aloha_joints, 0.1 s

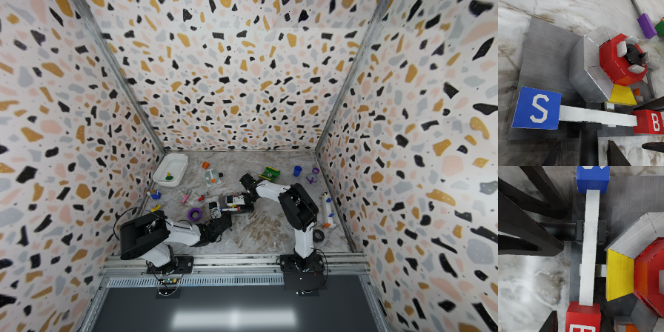R joints 38 111 70 -38 -26 -55, 260 -15 37, -11 46 -88, 99 10 -8, 32. L joints -63 92 24 20 -34 -68, 228 61 32, 76 -26 -59, 9 -87 49, 37. Camera -138 -48 898, 64 -2 -77, -1 -100 1
[-1.099, 1.597, 0.418, 0.356, -0.597, -1.191, 0.40, 0.655, 1.930, 1.220, -0.662, -0.455, -0.953, 0.34]

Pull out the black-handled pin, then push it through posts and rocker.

[-1.100, 1.594, 0.420, 0.357, -0.575, -1.186, 0.41, 0.652, 1.927, 1.220, -0.647, -0.461, -0.944, 0.34]
